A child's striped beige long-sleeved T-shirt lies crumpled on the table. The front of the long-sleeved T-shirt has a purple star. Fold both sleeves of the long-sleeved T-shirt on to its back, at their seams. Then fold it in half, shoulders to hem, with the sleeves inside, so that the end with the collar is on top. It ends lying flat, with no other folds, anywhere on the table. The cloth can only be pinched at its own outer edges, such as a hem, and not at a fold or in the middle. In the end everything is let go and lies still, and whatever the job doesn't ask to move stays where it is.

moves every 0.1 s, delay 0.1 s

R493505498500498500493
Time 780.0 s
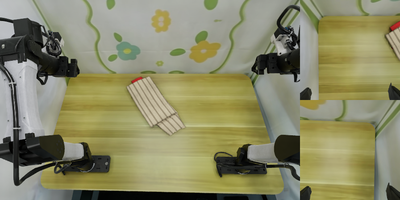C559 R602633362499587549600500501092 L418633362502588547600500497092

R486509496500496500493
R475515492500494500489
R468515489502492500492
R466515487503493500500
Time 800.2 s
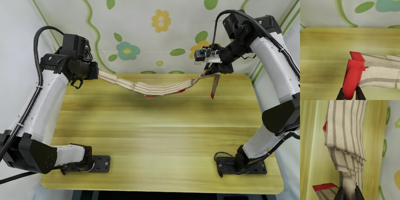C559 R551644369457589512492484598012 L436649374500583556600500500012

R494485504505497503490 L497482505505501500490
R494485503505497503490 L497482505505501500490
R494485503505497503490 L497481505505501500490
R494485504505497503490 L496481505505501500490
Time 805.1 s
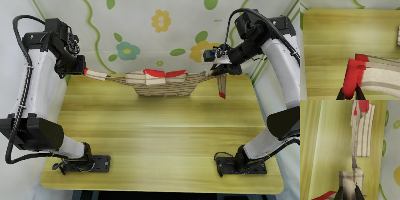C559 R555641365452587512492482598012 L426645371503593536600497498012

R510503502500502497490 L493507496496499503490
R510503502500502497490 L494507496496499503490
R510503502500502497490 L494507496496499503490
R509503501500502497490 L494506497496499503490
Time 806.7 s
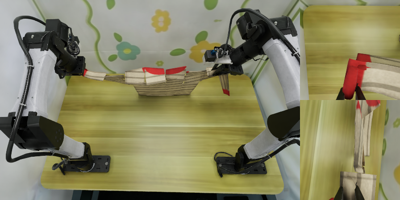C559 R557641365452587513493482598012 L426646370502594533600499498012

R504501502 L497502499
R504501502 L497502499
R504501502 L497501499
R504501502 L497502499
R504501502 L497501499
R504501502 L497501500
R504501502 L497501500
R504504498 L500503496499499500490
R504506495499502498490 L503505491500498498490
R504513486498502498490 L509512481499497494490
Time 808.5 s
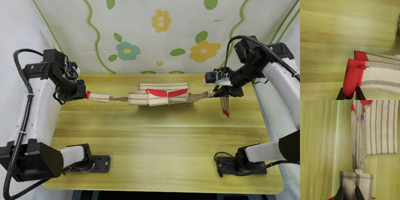C559 R559656348454589504497494600012 L428661350517595527598480509012

R494524476490502501490 L518518480501497477490
R494528473487501501490 L519521478500497474490
R493527474486501502490 L519519481501497473490
R492524476486501503490 L519516483501497474490
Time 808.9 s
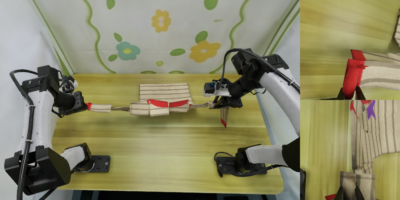C559 R560664340455589496500505600012 L428670341531592524591464520012

R491521478487501503490 L519513486502497475490
R490515482489501504490 L518506492504499479490
R489511485491501504490 L517503497506500481490
R489509487492500505490 L516501500507500483490
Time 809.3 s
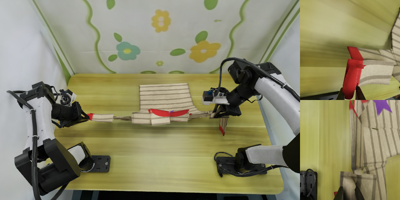C559 R561672333457589486503517598012 L429678334545587521582451529012

R489507488492500505490 L516501500506499484490
R488506490493500505490 L515498503507499485490
R488505491494500505490 L514497504507499486490
R488503492495500506490 L514495507507500487490
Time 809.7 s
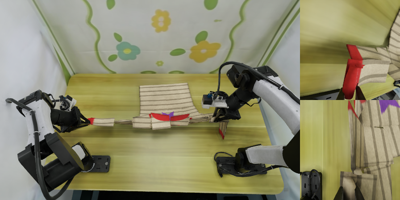C559 R561675330457588481504522597012 L429681330551584520577445533012

R488503492494500506490 L514495507508499488490
R487502492494500506490 L514495507508498487490
R487503492494500506490 L514495506507498487490
R487501494495499506490 L513493509508498488490
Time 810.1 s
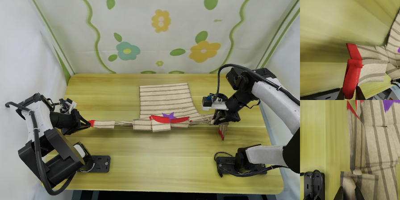C559 R561677329457588479504526597012 L429683329554582519574442534012

R487499495496499506490 L513491511509499490490
R487498497497499506490 L513490512509498491490
R487498497497499506490 L512490513509498491490
R487498497497499506490 L512489513508498491490
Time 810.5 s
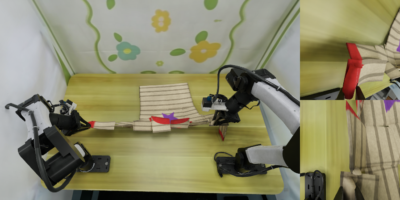C559 R561678328457587478504526596012 L429684328556581519574441534012

R487498497497499506490 L512489513508498491490
R488498497497500505490 L512490512508498491490
R490498497497500505490 L511490511507498492490
R493499498497500504490 L510491509506498493490
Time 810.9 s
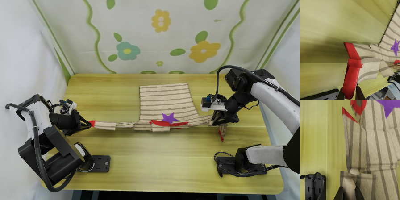C559 R560677328455586477503527596012 L430683329558579521572439533012

R495499499498500503490 L508493508505499494490
R497499499 L506494506504499495490
R498499500 L504496503502499497490
L502498502
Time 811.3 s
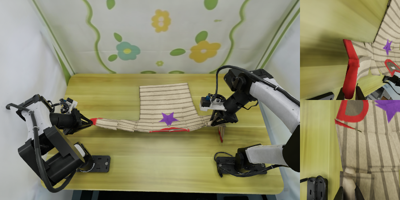C559 R558677327452584476503529596012 L432681331561575525568434532012

hold
hold
hold
hold
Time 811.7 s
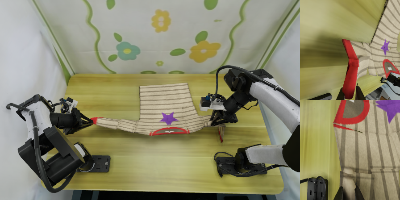C559 R558677327452584476503529596012 L433681331562574526567433531012

hold
hold
hold
hold
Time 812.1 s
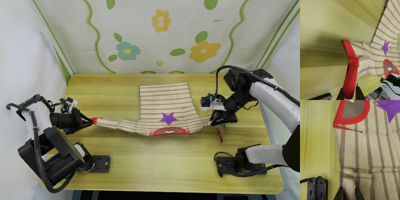C559 R558677327452584476503529596012 L433681331562574526567433532012

hold
hold
hold
hold
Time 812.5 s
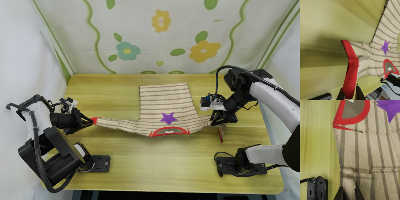C559 R558677327452584476503529596012 L433681331562574526567433532012

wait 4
R500500503 L500500502498499499490
R500499505499501500490 L499500504496497497490
R500498512498501500490 L498500510492493493490
R501496519497502501490 L497499515489490490490
R501493525498503502490 L496496521487487489490
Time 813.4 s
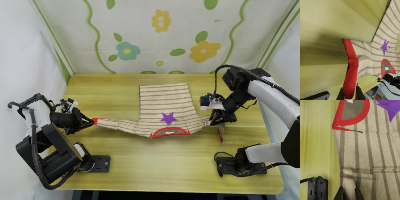C559 R558678329453584473503532595012 L433682331564574522564433538012

R502492526498504503490 L495492526488485488490
R501491525497503503490 L494491529487484487490
R501491525497503503490 L495491529487484486490
R501491525497503504490 L495492530487483487490
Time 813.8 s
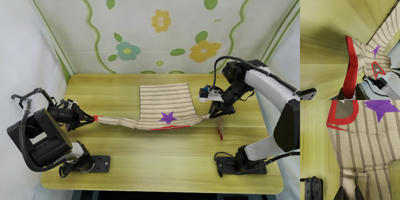C559 R558678337451582471506536593012 L432682336570569517550435557012

R501491525497504504490 L495492530487483487490
R501492524497504504490 L496492528485482488490
R501494523497504504490 L496493528485482490490
R500496521497505504490 L496494526484482493490
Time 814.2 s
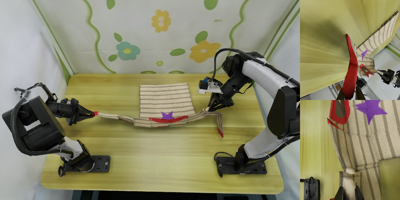C559 R558677344449580468508541591012 L432682342575564517533442574012

R500497520497505504490 L496496525482482494490
R500498519496506504490 L496497524481481495490
R501498520496507504490 L496498523480481496490
R501498519496507504490 L497498523479480496490
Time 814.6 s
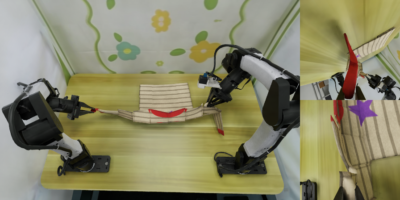C559 R558678350446577467510545589012 L432683348575565517518456588011

R500498519496507504490 L496499522479481497490
R500498519495507503490 L496500521478481497490
R500498519495508503490 L495500521478481498490
R501499519495508503490 L495502520478481499490
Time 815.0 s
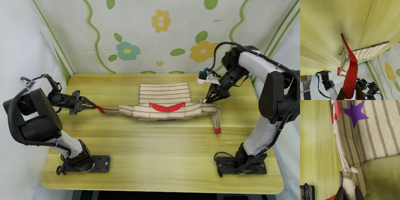C559 R558679355442575467513549586012 L432683353573566515502476597011

R501500519495508504490 L495503520478482500490
R501503517495507504490 L495505518477483501490
R500505515494506503490 L495507516476484502490
R500507515494506503490 L495510514476486503490
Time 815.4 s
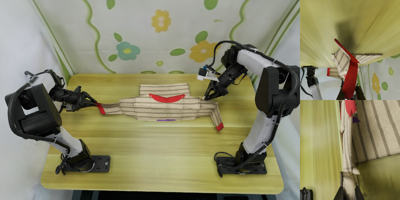C559 R557682360439572466516553583012 L432685357572569511487498599011

R500508515494505503490 L495511513476486504490
R500509514494505503490 L495511512476487505490
R500510514494505503490 L495511512476487506490
R500509514494505503490 L495511511475487505490
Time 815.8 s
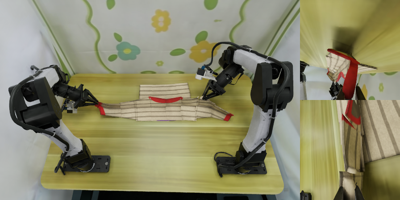C559 R556686363437568463517559579012 L432688360568573502475520595011

R500510515495506503490 L496512509474488505490
R500509514495506503490 L496512509476488505490
R501508514495505503490 L496511509478489505490
R501506514497505502490 L496509507482491505490
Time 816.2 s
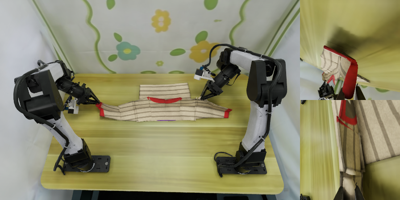C559 R556691365435565460518564575012 L433692362566575491465541584011

R502504512497504502490 L496508507485492505490
R502502510497504502490 L496507506486493504490
R502503511497504502490 L496506506487494504490
R502503509497504502490 L496507506488495503490
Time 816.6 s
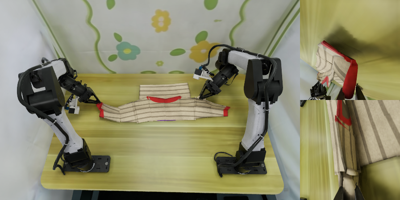C559 R555694368434564460518565574012 L433693363564575485458551575011

R502502508497504502490 L497506506489495503490
R502501508497504502490 L497506505490496503490
R503500507498504502490 L497504504493497503490
R503498506498504501490 L496503504495498502490
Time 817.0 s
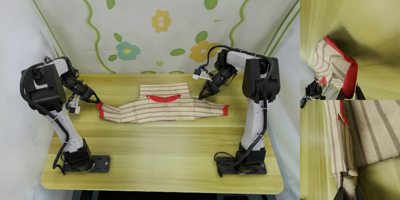C559 R555696369433562459518567572012 L433695364564574479454558567011

R504497505498503501490 L496502504497499502490
R504497505499503501490 L496502504
R503497505499503501490 L497502503
R503497505499503501490 L497502503
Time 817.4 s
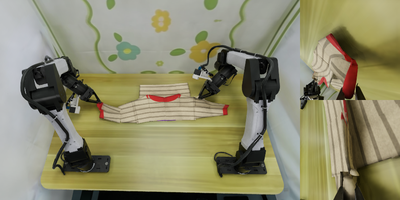C559 R555696369433562459518568571012 L433695365563575479452559565011

R503498504499503501490 L498502502
R502499502 L498501501
hold
hold
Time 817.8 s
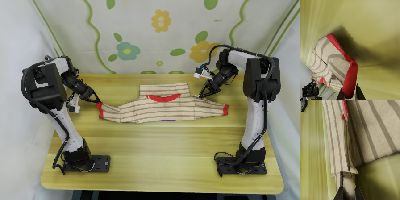C559 R556695370431561460519568571012 L432696365562575478452559564011

hold
hold
hold
hold
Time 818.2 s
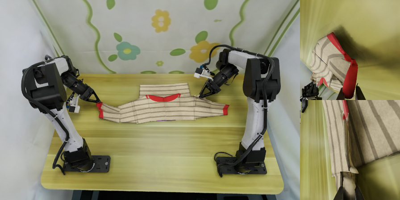C559 R556695370431561460520568570012 L432696365562575478452559564011

hold
hold
hold
R500500501500500500514 L500501500500500500514
R500501501 L501502500
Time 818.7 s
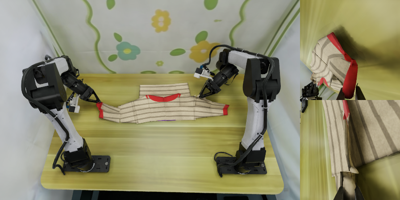C559 R556695370431561460520568570013 L432696365562575478452559564012

R499502501500500500511 L501504501499500501510
R499503502 L501506502
R499503503502500500508 L502507503498500501507
R499503504502500500508 L502507503499500501507
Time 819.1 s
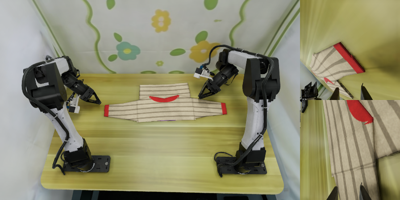C559 R556696370431560460520569570027 L432697365562575476451560563025

R502498507506501499500 L498504503503502500500
R504494510509501497500 L495500503507505499500
R509486513512502495500 L490496501513509497500
R512476515516502493500 L486492501518513495500
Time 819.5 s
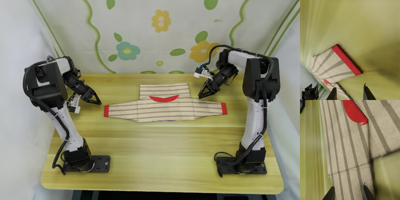C559 R556697372431561462521567571032 L432698365561575474452561563030

R515471517519504492500 L484489500520515495500
R516470516520505491500 L485486499522517496500
R517478507515508491500 L490487500522518500500
R517488497509511490500 L493487500523519503500
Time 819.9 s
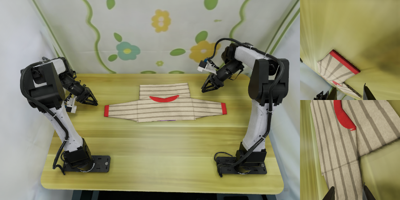C559 R560690378433571477528552580032 L428697364562575477466552578030

R516495491505514490500 L497489499522519507500
R516497489503515490500 L500493497520520509500
R515497489503517490500 L503496493517520511500
R516497490503517491500 L504497493516520511500
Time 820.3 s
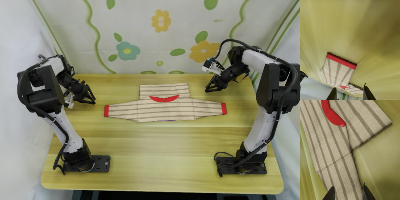C559 R564689377437577491543544579032 L426695365553583483478533592030

R516498489503518491500 L503497493516519511500
R516499489503518491500 L502498493516519512500
R516499489503518491500 L502498493516519512500
R516499490503519491500 L502498492515519512500
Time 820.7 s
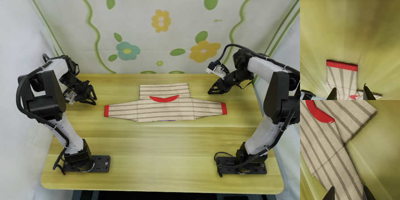C559 R568690375442581505559538572032 L428694365541590488493516599030

R517499490503519490500 L501498492515519512500
R517500490503519490500 L501498493515519512500
R517501490503519491500 L501499493515519512500
R518502490503520491500 L501499493515519512500
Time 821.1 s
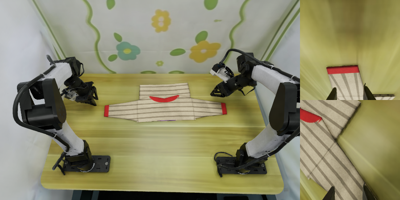C559 R571690372450585517573531561032 L429694364529596497511500599030

R518502490503520491500 L501499493515519512500
R519502491503520490500 L501499493515519513500
R519501492504520490500 L501499494515519513500
R519502492504520490500 L500499494515519513500
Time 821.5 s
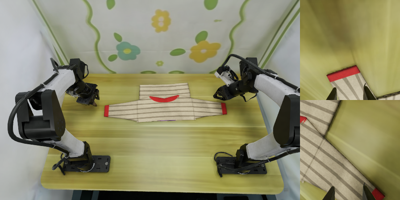C559 R575691370460587528585524547032 L430693363518598509529486595030

R518502491504520490500 L500499494515519513500
R518503491504520490500 L500500493514519514500
R517503491505519490500 L500500494514519514500
R517503491505519490500 L499500494514519514500
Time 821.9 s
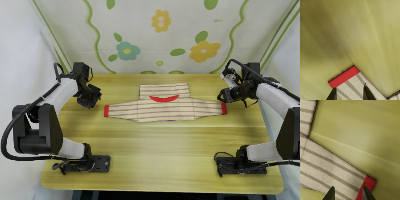C559 R580691367472589537594516531032 L432693363510597522548476585030

R517502491505519490500 L499500494514519513500
R516501492504517491500 L499500494513517513500
R514501494504514492500 L499501495510514511500
R513501496505513492500 L499501495509513510500
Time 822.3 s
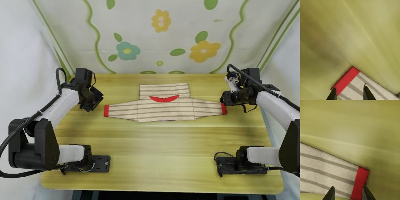C559 R584692365484589543598510516032 L432692362504593535564470571030

R512501495505513492500 L499501496509513509500
R512500495505512493500 L500501496509512509500
R512500496505511493500 L500501496508511508500
R511499496504510493500 L499502496507510508500
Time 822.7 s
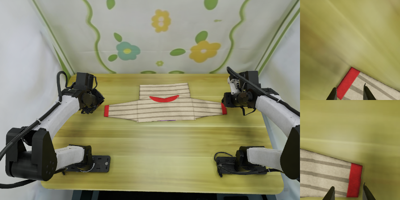C559 R586693363493589546600506505032 L433692362502590543573469561030

R508499497504507494500 L499502496505524515500
R506499498504505495500 L499502496503538523500
R505499498503503496500 L499502497502550529500
R504499498503502496500 L499502498502556532500
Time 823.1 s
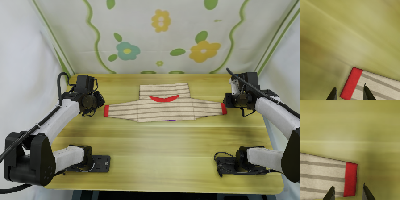C559 R588693363498588547600503499032 L433692361501589546588478541030

R503498499503501496500 L499502498502543525500
R503498499503501497500 L500502497502527516500
R502499500 L500502497502515509500
L500502497502508505500
